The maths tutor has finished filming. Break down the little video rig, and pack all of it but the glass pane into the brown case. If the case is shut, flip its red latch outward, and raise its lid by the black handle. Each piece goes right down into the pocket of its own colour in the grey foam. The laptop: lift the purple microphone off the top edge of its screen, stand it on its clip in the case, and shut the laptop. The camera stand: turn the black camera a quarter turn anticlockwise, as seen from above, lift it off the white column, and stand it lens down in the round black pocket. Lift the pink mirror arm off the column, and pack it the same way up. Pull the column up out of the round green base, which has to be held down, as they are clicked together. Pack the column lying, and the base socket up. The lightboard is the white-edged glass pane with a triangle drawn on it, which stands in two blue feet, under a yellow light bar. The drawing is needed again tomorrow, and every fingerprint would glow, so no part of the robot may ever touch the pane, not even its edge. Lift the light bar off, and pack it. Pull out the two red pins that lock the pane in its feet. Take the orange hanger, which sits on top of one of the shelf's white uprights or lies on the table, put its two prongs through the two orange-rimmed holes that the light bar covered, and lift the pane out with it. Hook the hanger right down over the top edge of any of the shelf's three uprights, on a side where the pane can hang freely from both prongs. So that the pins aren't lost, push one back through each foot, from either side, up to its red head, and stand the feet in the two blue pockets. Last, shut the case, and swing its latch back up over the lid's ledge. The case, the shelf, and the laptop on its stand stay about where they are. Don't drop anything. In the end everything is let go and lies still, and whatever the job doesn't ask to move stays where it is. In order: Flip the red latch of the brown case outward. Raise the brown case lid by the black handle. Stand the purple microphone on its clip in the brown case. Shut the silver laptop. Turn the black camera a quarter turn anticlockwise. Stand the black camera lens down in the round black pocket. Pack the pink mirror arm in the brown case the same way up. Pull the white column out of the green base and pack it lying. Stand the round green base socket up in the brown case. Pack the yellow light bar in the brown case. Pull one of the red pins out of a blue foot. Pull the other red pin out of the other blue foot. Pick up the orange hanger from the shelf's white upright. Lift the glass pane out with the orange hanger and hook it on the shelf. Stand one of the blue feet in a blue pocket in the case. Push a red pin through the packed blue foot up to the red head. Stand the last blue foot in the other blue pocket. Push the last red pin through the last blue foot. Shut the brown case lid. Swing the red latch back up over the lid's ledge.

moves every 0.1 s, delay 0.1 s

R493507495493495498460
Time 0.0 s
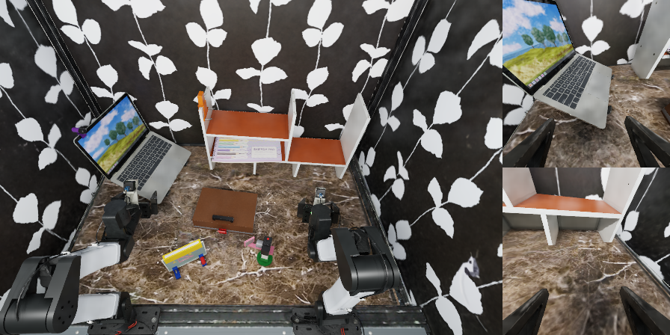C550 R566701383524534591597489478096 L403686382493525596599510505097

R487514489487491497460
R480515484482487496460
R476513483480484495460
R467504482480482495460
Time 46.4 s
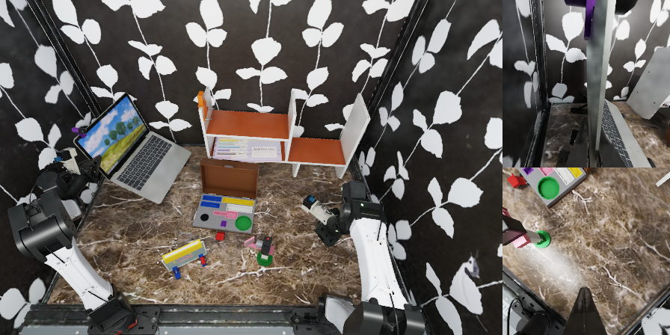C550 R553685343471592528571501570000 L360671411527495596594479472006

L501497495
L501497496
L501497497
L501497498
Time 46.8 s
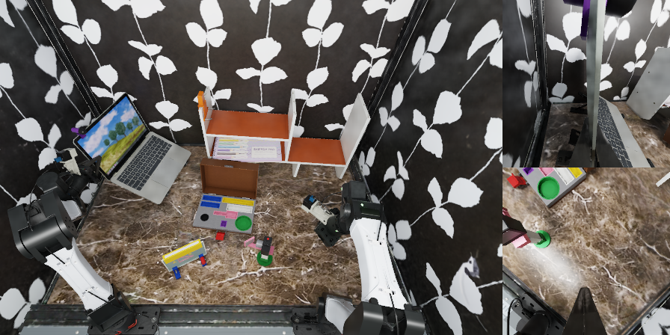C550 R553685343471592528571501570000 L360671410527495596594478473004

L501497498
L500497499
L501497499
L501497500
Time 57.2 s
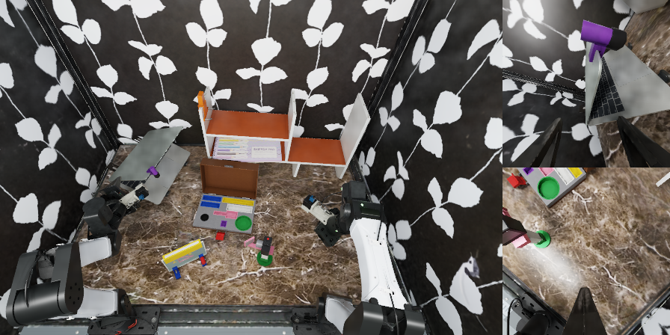C550 R553685343471592528571501570000 L393679384494516598544589488077

L512505474483469504500
L512501479485469504500
L513493483487470505500
L513492488488471505500
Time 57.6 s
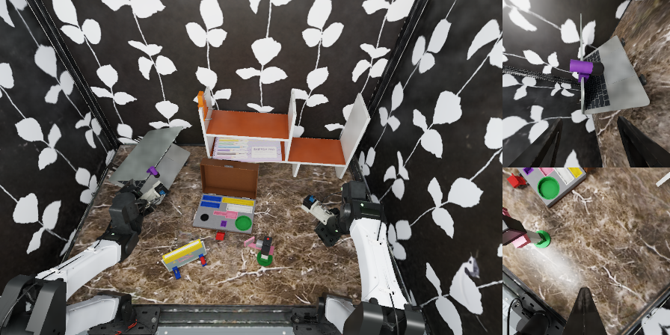C550 R553685343471592528571501570000 L406677380475528593543589485077

L513493492488472506500
L511495501489475506500
L508496506491478505500
L503495507493482505500
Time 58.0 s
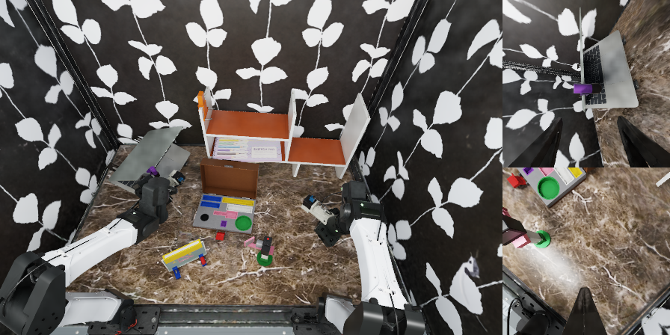C550 R553685343471592528571501570000 L416672383458535584543589484077

L501496506495485504500
L500496505496488504500
L500497505497489504500
L500497504498491503500
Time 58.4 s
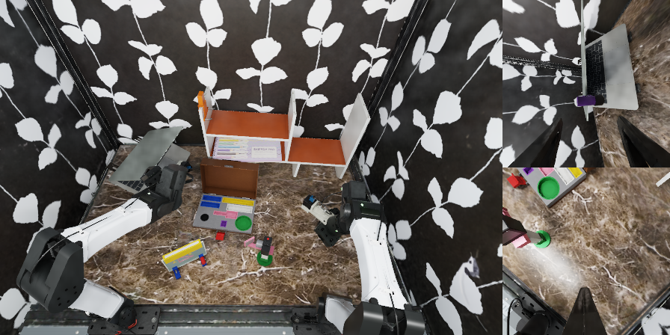C550 R553685343471592528571501570000 L419670388447538576544589486077

L500498502498493503500
L499497501499494503500
L499497502499494503500
L501496503499495504500
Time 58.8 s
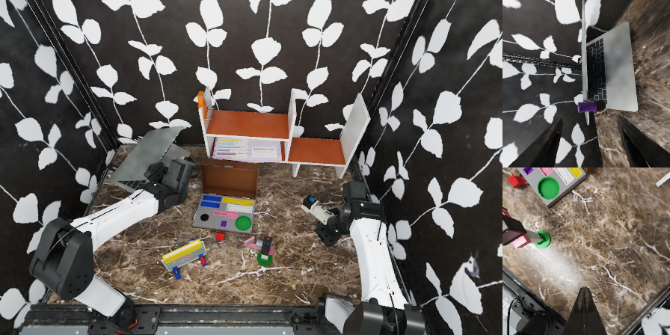C550 R553685343471592528571501570000 L420670390444539573544589486077

L501496503499495504500
L500497501499496504500
L498498498499496503500
L497499497500497503500
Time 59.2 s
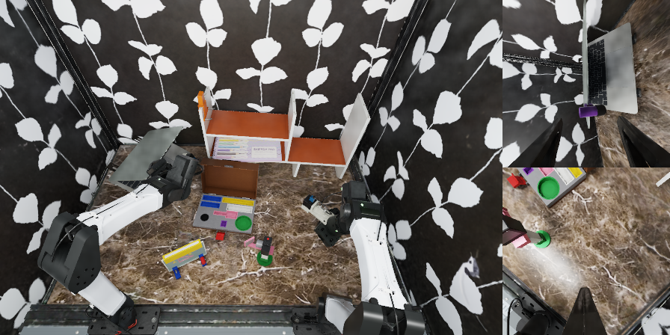C550 R553685343471592528571501570000 L421669392442540571545589487077

L497498497500497503500
L498498497500497504500
L498498497500497504500
L498499498500498503500
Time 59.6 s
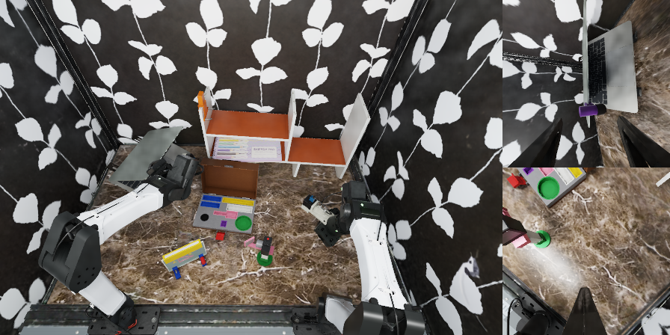C550 R553685343471592528571501570000 L421669392441539571544589487077

L498499499
L498499499
hold
hold
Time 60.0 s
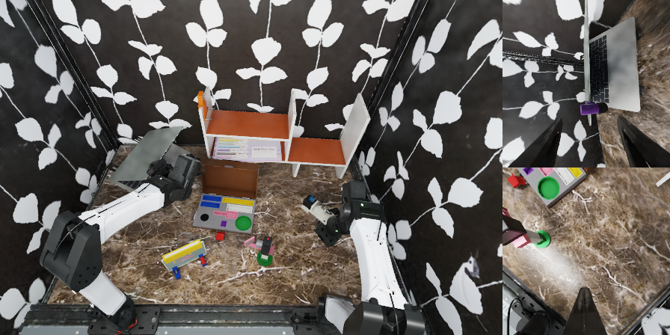C550 R553685343471592528571501570000 L420669391439538570542590488077

hold
hold
L501505497503501506500
L501510493506501513500
L497515494508502517500
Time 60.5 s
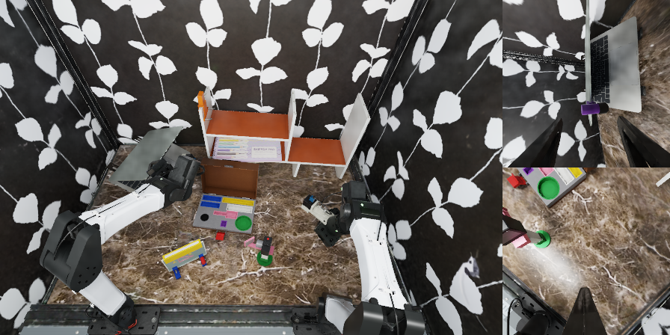C550 R553685343471592528571501570000 L420670391438535570540591489077

L493511499510502518500
L489497510511501511500
L490489516511500505500
L489488518508500501500
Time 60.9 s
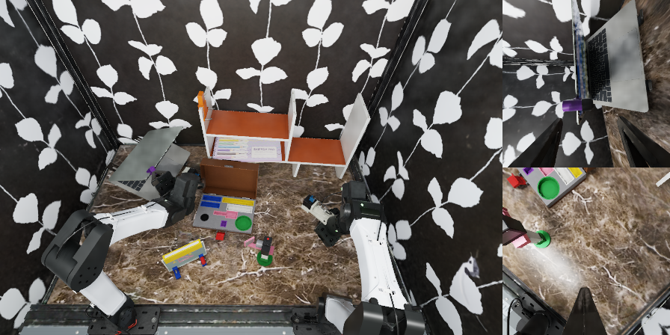C550 R553685343471592528571501570000 L419677390436522573524597491077

L490494513505500501500
L492500510
L495503509
L497504507
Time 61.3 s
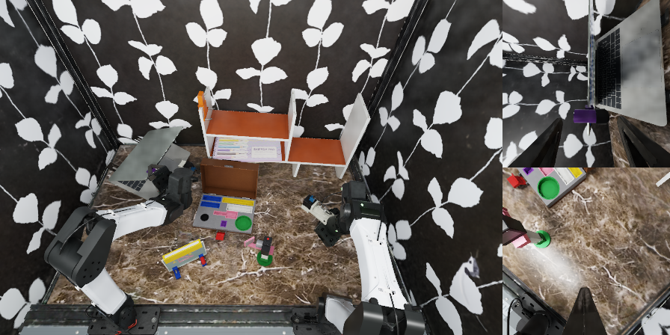C550 R553685343471592528571501570000 L415674394434517573523597498077

L497505508499503500500
L496505509499503500500
L496505508499503499500
L499503507500503499500
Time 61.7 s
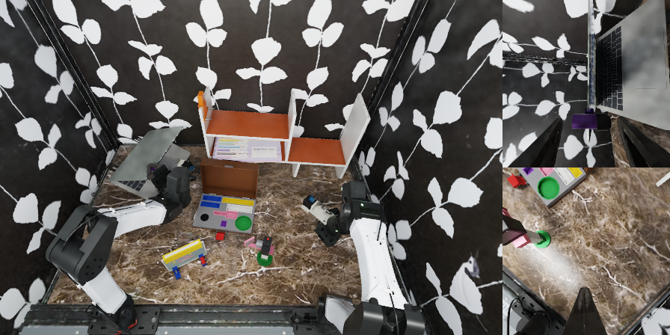C550 R553685343471592528571501570000 L414675395433517572522598497077

L501502505500504499500
L502502505500504499500
L502502505500503499500
L501502504
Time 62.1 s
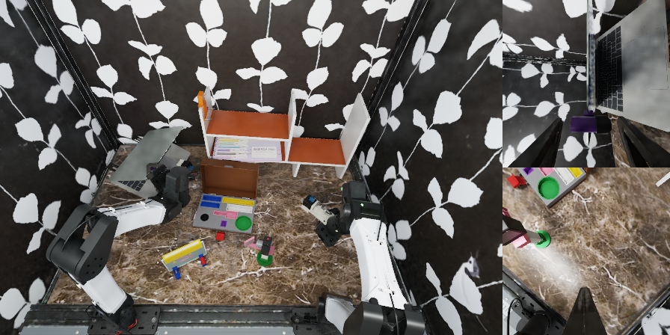C550 R553685343471592528571501570000 L413675396434517573522597497077

L501502503
L501501502
hold
hold
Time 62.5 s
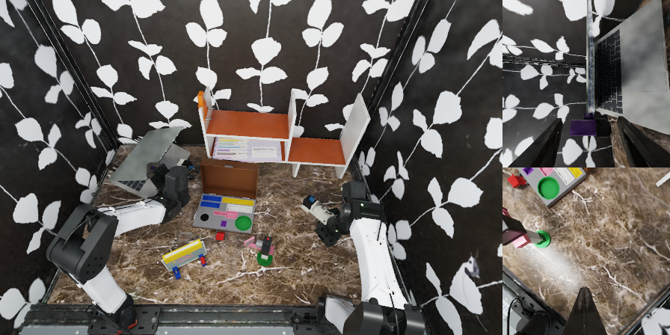C550 R553685343471592528571501570000 L414675397435518574523597497077

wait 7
L497502498
L494502497499500501500
L494502497
L497499498
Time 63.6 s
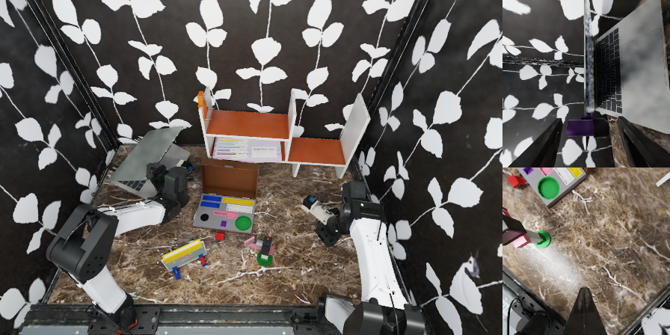C550 R553685343471592528571501570000 L413676396435518574522597495077

L500496499
L501495500
L501495500
L501495500
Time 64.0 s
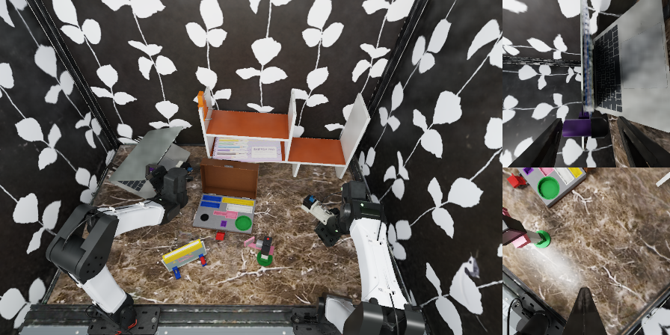C550 R553685343471592528571501570000 L412677396435519574522598495077

L501495499
L501495499
L500496499
L501496499
L501497499
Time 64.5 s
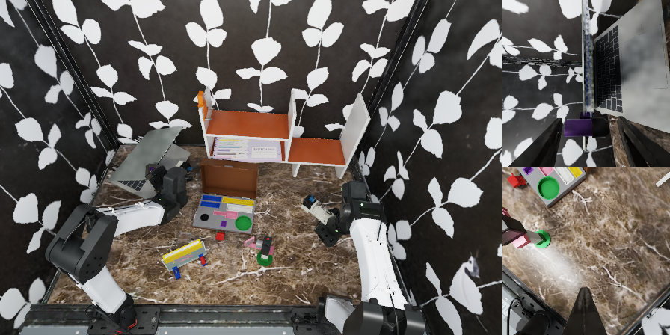C550 R553685343471592528571501570000 L412676396435518574522597495077

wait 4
L501499501
L503498502499500500500
L503498502
L502498502
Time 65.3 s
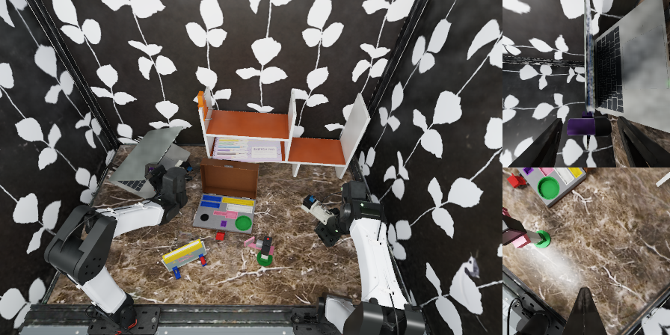C550 R553685343471592528571501570000 L412676396435518574522597495077

L502497503
L503496503
L503496503
L503495503
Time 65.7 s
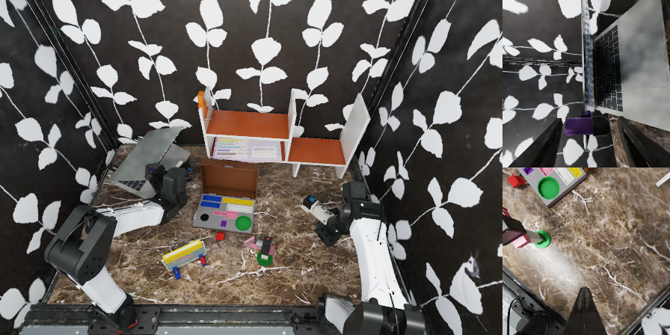C550 R553685343471592528571501570000 L412676396435519574521598494077

L503496503
L502498502
hold
hold
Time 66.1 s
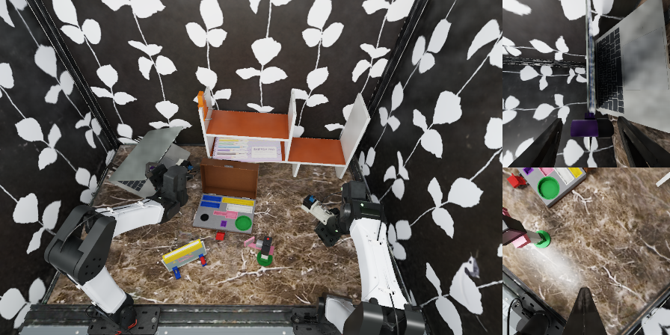C550 R553685343471592528571501570000 L413675396435519574522597495077

hold
L500501500500499500494
L500501500500499500494
L500501500500499500488
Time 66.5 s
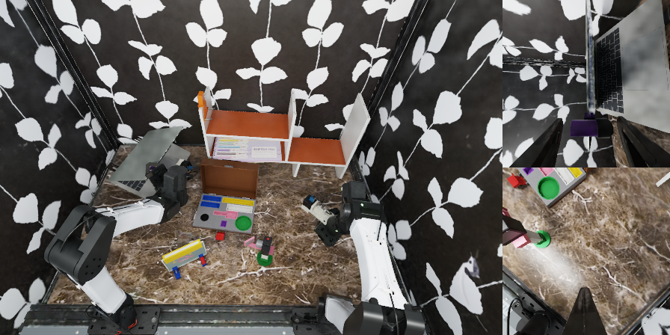C550 R553685343471592528571501570000 L413675396436519574523597495074

L499502500499499500488
L499502500499500500488
L499502500499500500488
L499502500499500501488
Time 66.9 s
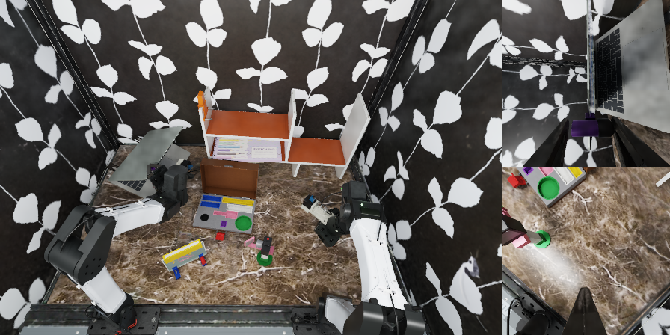C550 R553685343471592528571501570000 L413674396435519574523597495057

L499502500499500501488
L499501500500500500488
L499500500500500500488
L499500500500500500494
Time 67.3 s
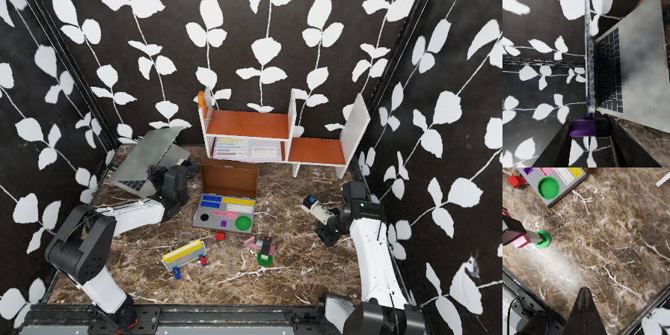C550 R553685343471592528571501570000 L413675396435519574523597495048

L500500500500500500494
L500500500500500500494
L500500500500500500504
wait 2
L503499499
L505498498
L509496497
L512495496
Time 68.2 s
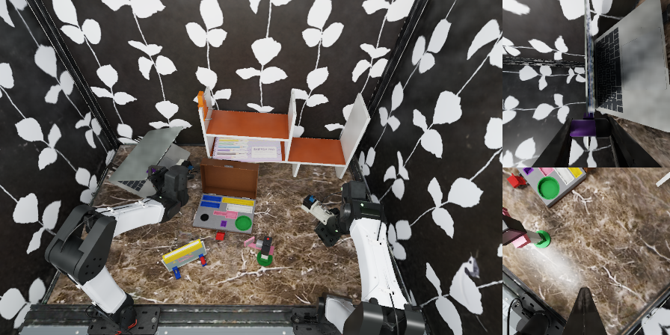C550 R553684343471592528571501570000 L413675396435519574522597494048

L512494497
L510494496
L508494496
L508494496
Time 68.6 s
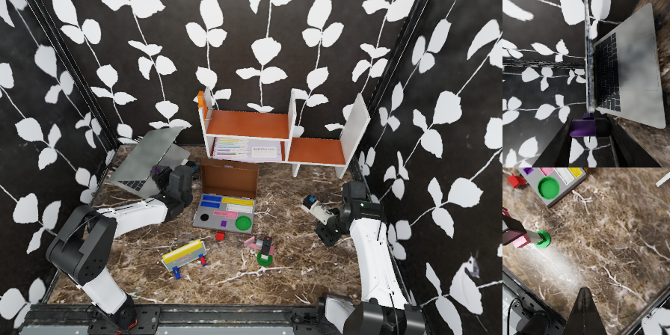C550 R553684343471592528571501570000 L417674395436519574522597494048

L508494496
L506495497
L503496497
L501496498
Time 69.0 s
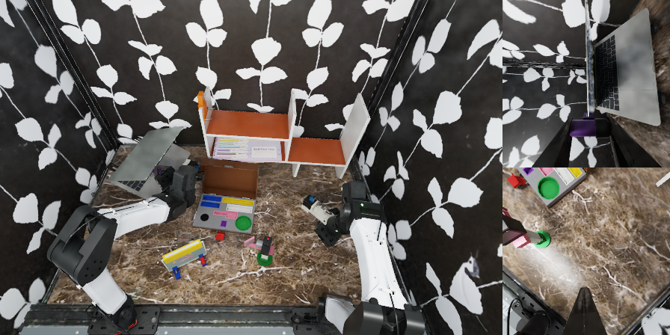C550 R553684343471592528571501570000 L420673395436519574522597494048

L500497498
L501496499
L501496499
L501496499
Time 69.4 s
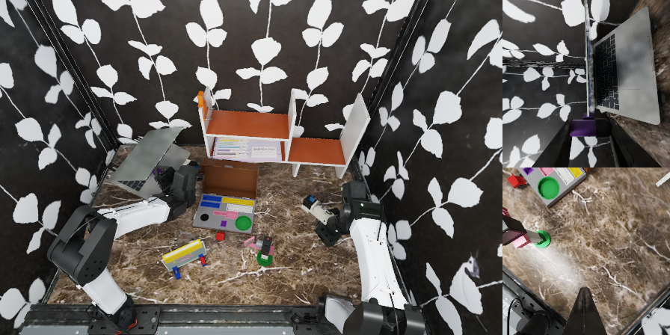C550 R553684343471592528571501570000 L419673395435519574522597494048

L500498499
hold
hold
hold
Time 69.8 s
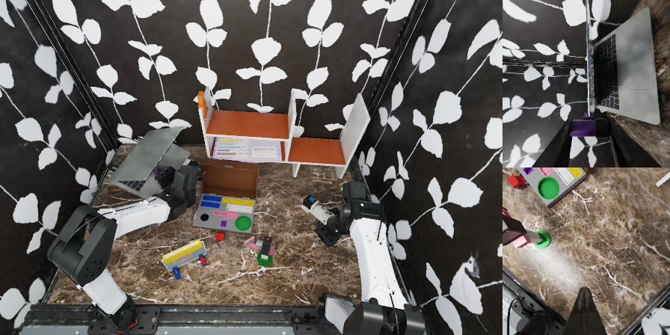C550 R553684343471592528571501570000 L420673394435519574522597494048

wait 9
L504503486497498498500
L507508472493496496500
L509512460489494495500
L513513465488491489500
L515515470487488485500
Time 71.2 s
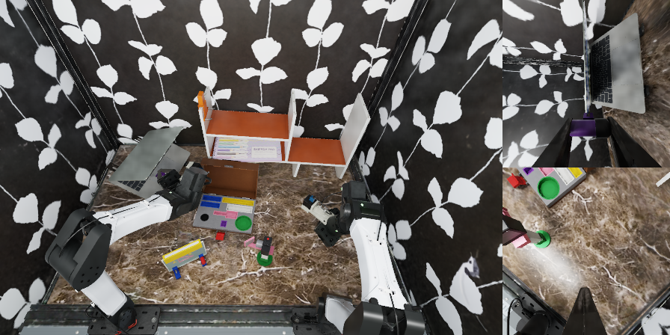C550 R553684343471592528571501570000 L425672389436526572529595492048

L521523475486487482500
L525537473482487482500
L514539473482490489500
L514538472482490490500
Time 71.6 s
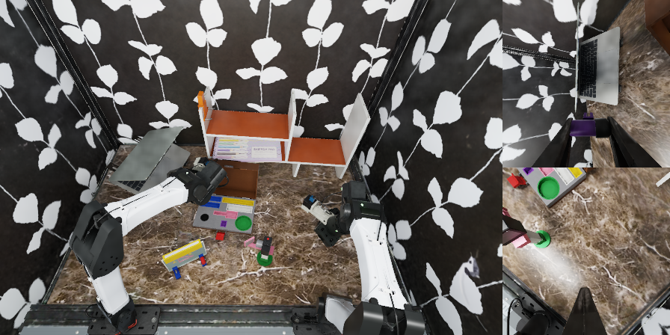C550 R553684343471592528571501570000 L436672386437543565550586491048

L518536473483490489500
L521532478485491489500
L526535477485492489500
L526536475484492489500
